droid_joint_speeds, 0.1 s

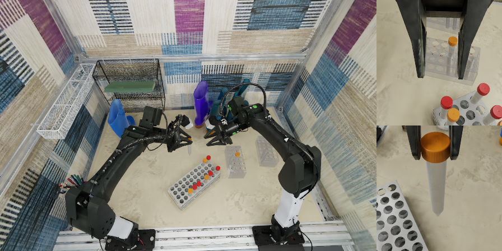R joints 20 107 102 -67 -59 -69, 325 -31 248, -16 85 -50, 99 17 -4, 35. L joints -22 85 80 -42 46 37, 308 53 281, 16 -85 -50, -98 -21 3, 20. Camera -107 58 887, 63 -1 -78, -3 -100 -1

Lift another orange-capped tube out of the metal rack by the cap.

[0.07, 0.05, 0.04, 0.09, -0.01, 0.08, 0.61, 0.00, 0.04, 0.03, 0.01, 0.00, 0.00, 0.83]
